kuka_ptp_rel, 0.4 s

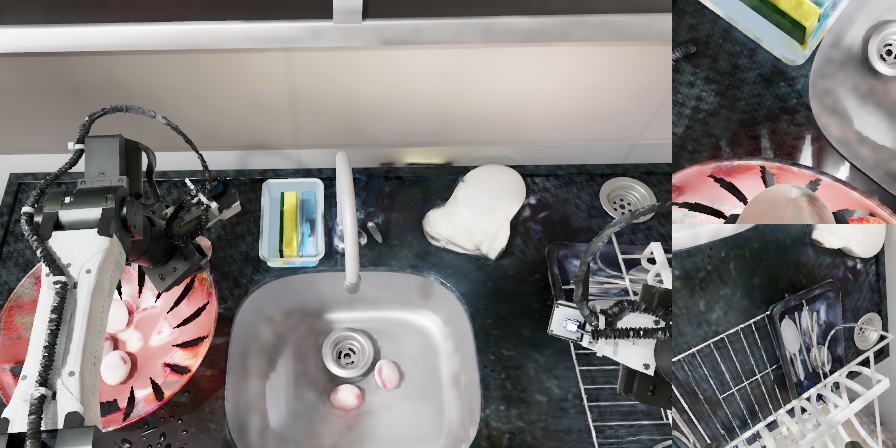R joints -14 77 98 -83 -5 -87, 276 -283 312, 47 -3 -88, 85 -26 46, 56. L joints 4 114 108 -67 17 56, 448 210 174, 29 -27 -92, -81 -59 -8, 40. Camera 77 19 912, 49 0 -87, -2 -100 -1

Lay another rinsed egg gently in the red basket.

R: GRIP(56.0)
L: PTP_REL {A1 6.04, A2 0.20, A3 -4.13, A4 2.61, A5 2.25, A6 5.56}
L: GRIP(35.1)
